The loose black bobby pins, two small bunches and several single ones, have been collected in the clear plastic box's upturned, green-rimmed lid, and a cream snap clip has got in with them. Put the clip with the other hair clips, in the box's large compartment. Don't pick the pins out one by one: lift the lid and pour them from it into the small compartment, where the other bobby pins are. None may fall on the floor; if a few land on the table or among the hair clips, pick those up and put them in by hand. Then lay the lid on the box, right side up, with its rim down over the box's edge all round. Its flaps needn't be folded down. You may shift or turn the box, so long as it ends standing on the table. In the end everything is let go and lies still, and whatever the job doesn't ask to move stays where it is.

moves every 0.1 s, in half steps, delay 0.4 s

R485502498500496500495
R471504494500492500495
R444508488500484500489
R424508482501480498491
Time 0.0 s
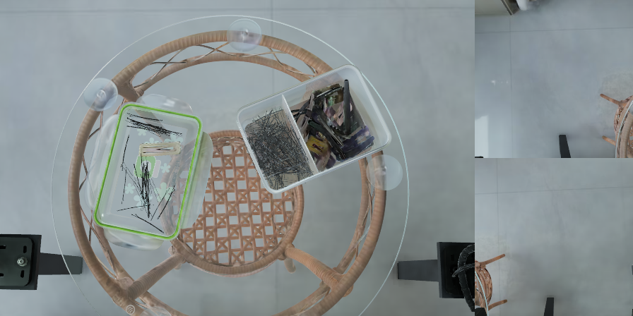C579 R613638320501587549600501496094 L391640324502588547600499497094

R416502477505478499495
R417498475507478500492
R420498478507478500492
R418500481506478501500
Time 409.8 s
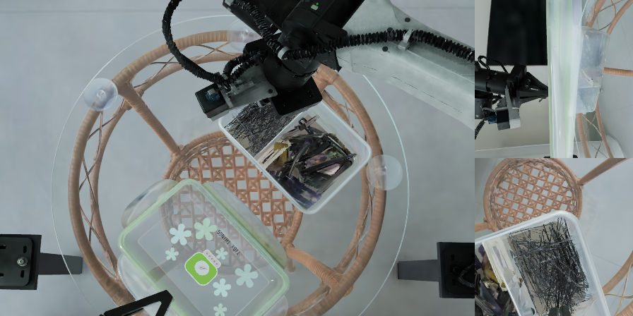C579 R509693308474596490458498591002 L480682242573516567493598484010

R495532504502500504500
R498530503
R500530500500500500500
R504530498
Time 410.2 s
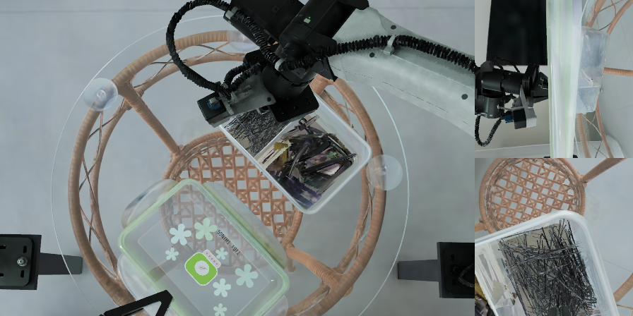C579 R509700308475596489458499591002 L480682242573516567493598484010

R507530497499500497500
R507528497
R504524498
R503520499
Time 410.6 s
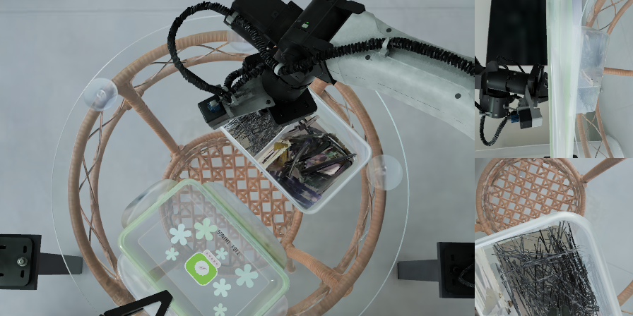C579 R509703308475596489458499591002 L480682242573516567493598484010

R502516501
R502514501
R502516501
R502514501
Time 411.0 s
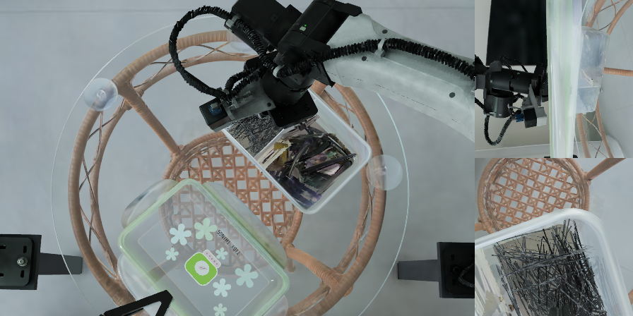C579 R509705307476596488458500591002 L480682242573516567493598484010

R502512501
R499506502
hold
hold
hold
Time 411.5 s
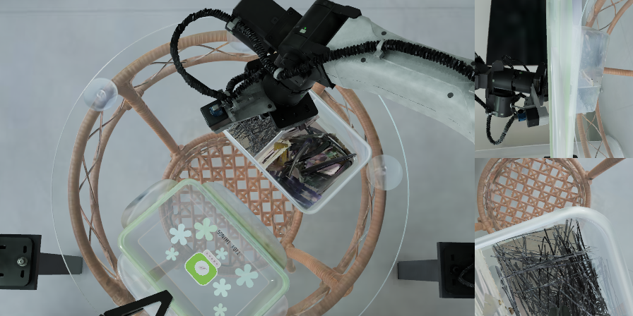C579 R510707307476596488458500591002 L480682242573516567493598484010

hold
hold
R503502499498500499514
R503502499498500499514
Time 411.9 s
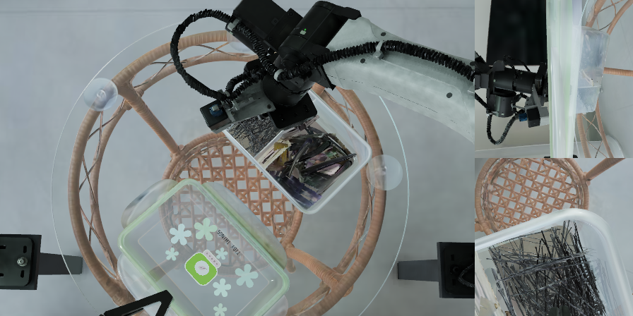C579 R509707307475596489458500591002 L480682242573516567493598484010

R503502499498500499510
hold
hold
hold
R511488493496500495500
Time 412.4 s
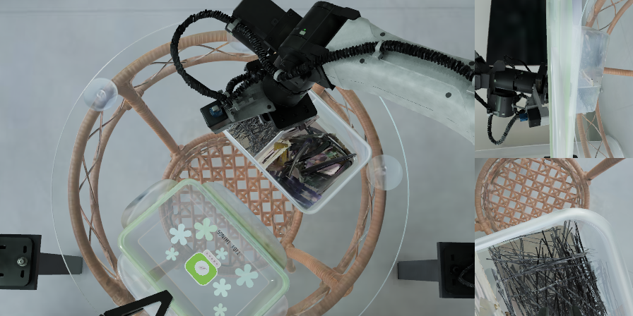C579 R509707307475596489458500591014 L480682242573516567493598484010

R521480485494500491500
R521448485492500490500
R514416488494502494500
R502382497501502505500
R499362502507504516500
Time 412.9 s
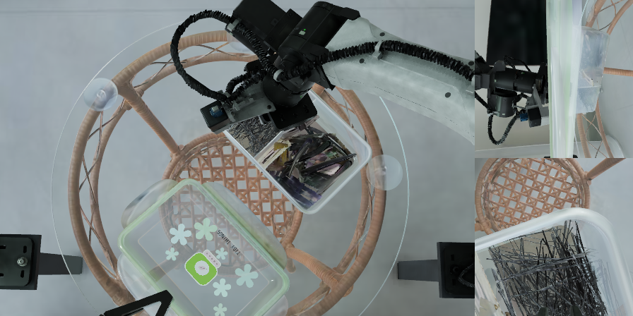C579 R510708307476596488458501591015 L480682242573516567493598484010

R523348486507506523500
R539334477509510531500
R563332461510512534500
R581348446506512532500
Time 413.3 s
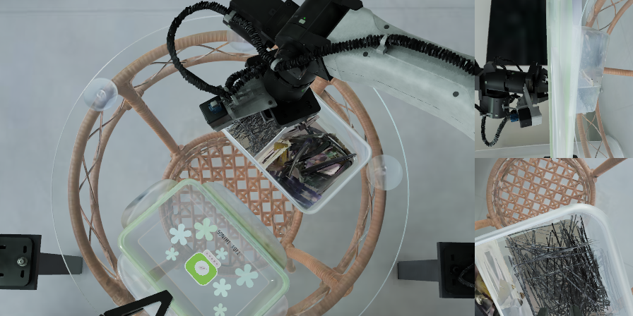C579 R510701306478597486458504591015 L480682242573516567493598484010

R584366441503510530500
R582374442501510529500
R582376442504510528500
R583376436504508528500
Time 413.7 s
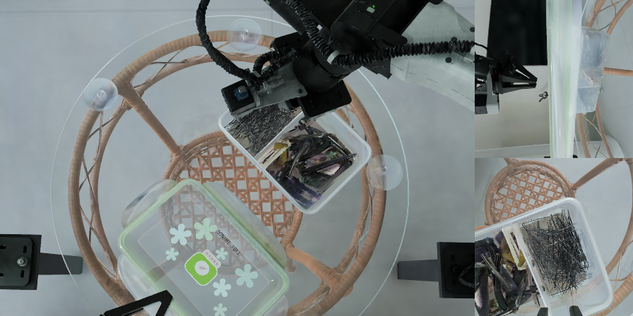C579 R516679305465593494461491592015 L480682242573516567493598484010

R583374436507506530500
R583376436509506531500
R572386450513506529500
R560390462516506528500
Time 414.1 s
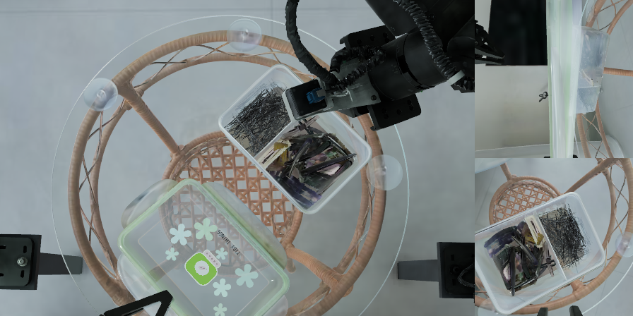C579 R529661298452588501468481593015 L480682242573516567493598484010

R535416472513502522500
R516442477510500515500
R506464478505496510500
R504470481505498508500
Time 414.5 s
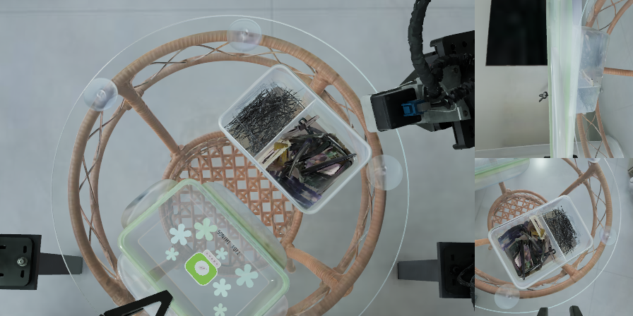C579 R542644293441580509477472593015 L480682242573516567493598484010

R503468483506498509500
R503468483506498509500
R502470485506498509500
R503476488505498508500
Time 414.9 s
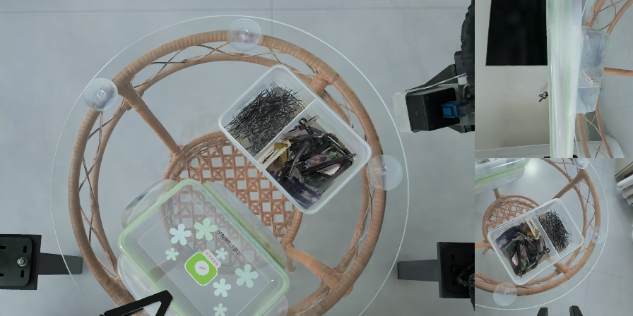C579 R545639292438578512480469593015 L480682242573516567493598484010

R500488493
hold
hold
hold
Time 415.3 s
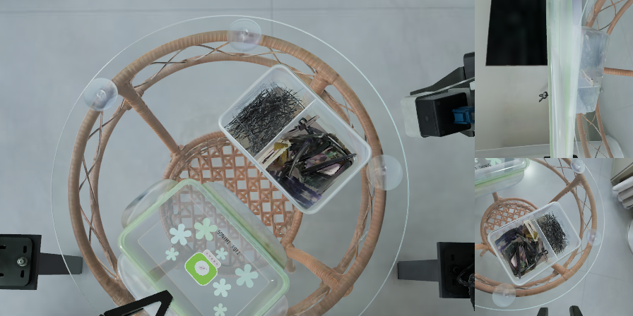C579 R545636290436576514480466592015 L480682242573516567493598484010

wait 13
R496512511500502496500 L488506504502498501490
R492522521504504493500 L478508510502496504490
R484550523501504487500 L475508506502496504490
R479574527500504481500 L476504497
R479578527498504480500 L478502494
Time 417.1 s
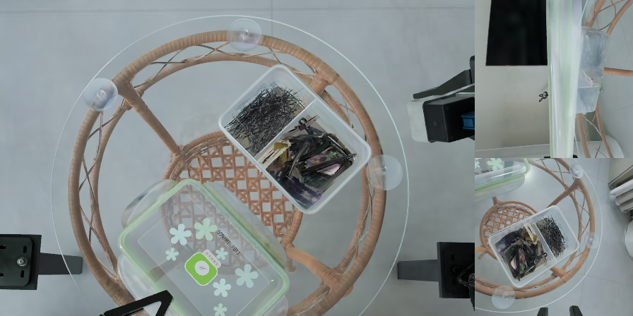C579 R545635290435575514480466592015 L479682242573516567494598484010

R480580530499504478500 L483504490506498501490
R479580527499504478500 L487504490508500502490
R478588524498502476500 L492502486510502503490
R478592524499502474505 L492498493511502502490
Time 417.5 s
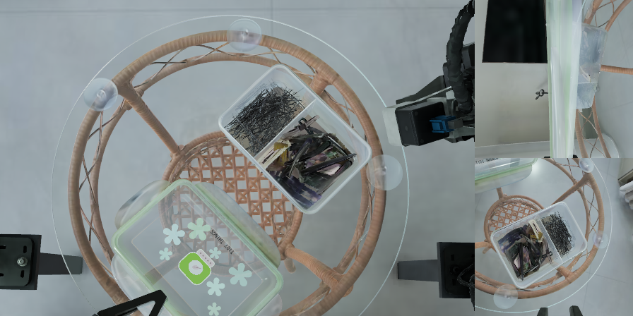C579 R542643290440579510475469592015 L478682242572517567495598481010

R479592527499502474505 L495500497511500502490
R480588525501502475500 L493500503511500502490
R481588524501500475500 L493500503511500504490
R482590522502500473500 L493500503512500503490
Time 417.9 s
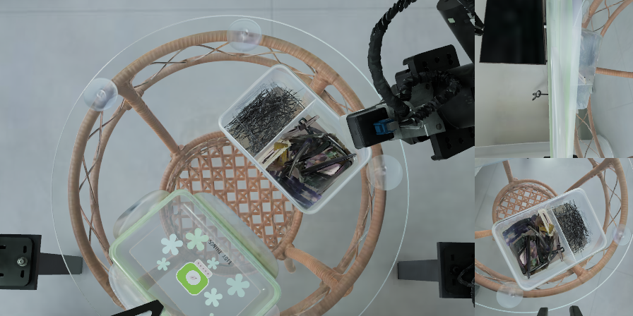C579 R538656291449586505469477592016 L477682239573518566495598479010

R483594520500498472500 L493500503512500503490
R486596520501498471500 L496498502511500502490
R490592517501498471500 L499498502506500501490
R494582513502498473500 L499496502
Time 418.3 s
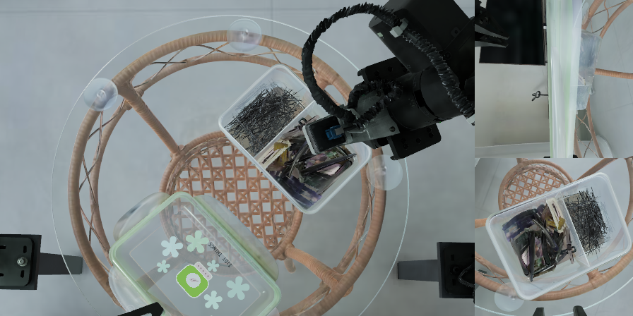C579 R534669293460592500463484592019 L477682238573518566495598479010

R497570512502498478500
R505546510503500483500
R509540508502500485500
R510538503502500485500
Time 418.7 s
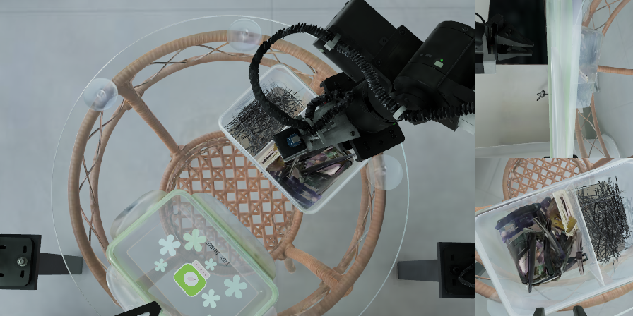C579 R530683294473596497458491590019 L476682239573516567494598483010

R509540501500500484500
R511540502500500484500
R512536503499500486500
R512532503501500487500
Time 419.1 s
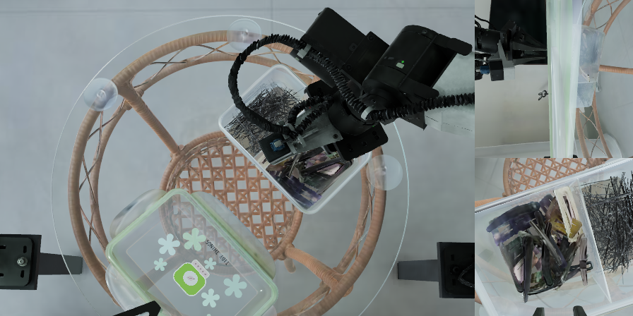C579 R528689295478597496456494590019 L476682239573516567494598483010

R512532503499500486500
R512532500499500486500
R512528503501500487500
R511518504502500489500
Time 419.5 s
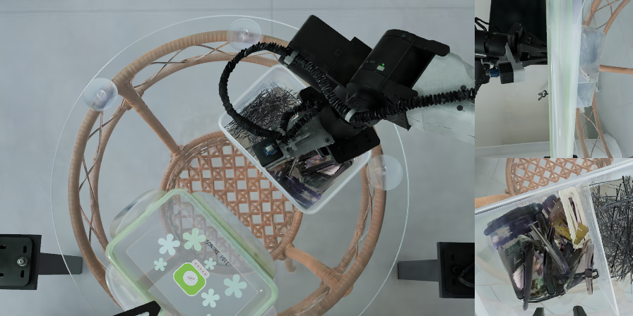C579 R527693294482598494455497589019 L476682239573516567494598483010

R513512506502502492500
R513510506502502492500
R513510506502502492500
R513510506502502492500
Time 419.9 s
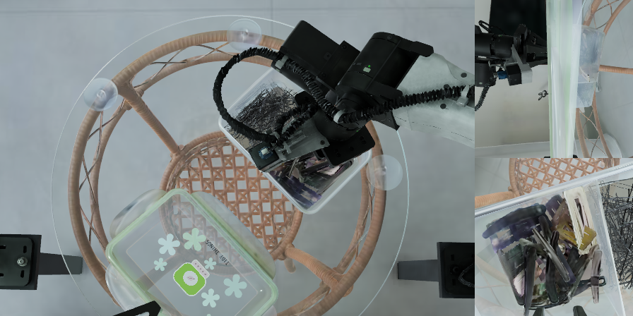C579 R527696294484599493454499589019 L476682239573516567494598483010

R512510503502502492500
R511508502501502494500
R509506501
R508506498
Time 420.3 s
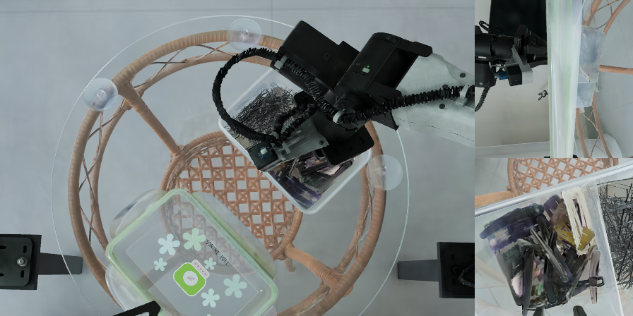C579 R527696294485599493454499589019 L476682239573516567494598483010

R507506497
R505504496
R504502498
hold
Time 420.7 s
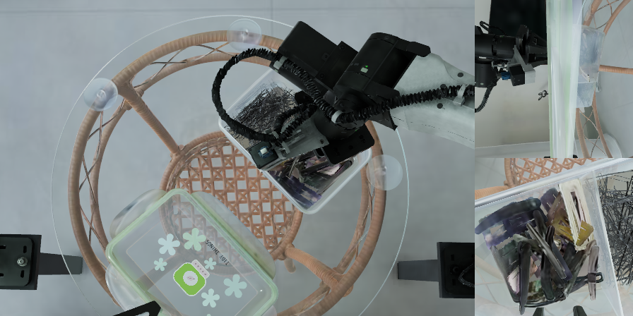C579 R527697295487599495454498589019 L476682239573516567494598483010

hold
hold
R506504501502492497500
R511506504506486494500
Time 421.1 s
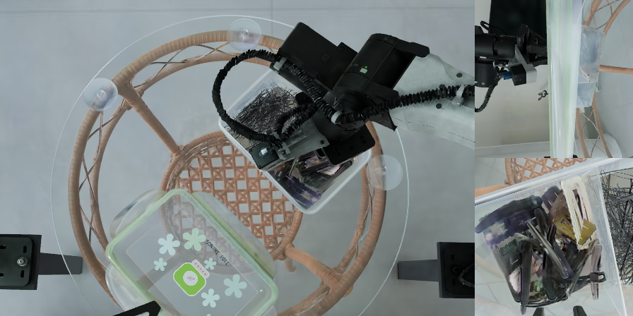C579 R528697295487599495454499589019 L476682239573516567494598483010

R511514504508482491500
R510522503510478492500
R504528500506482494500
R499526502505484499500
R490522505506488501500
R487512506507490504500
R488510504505490503500
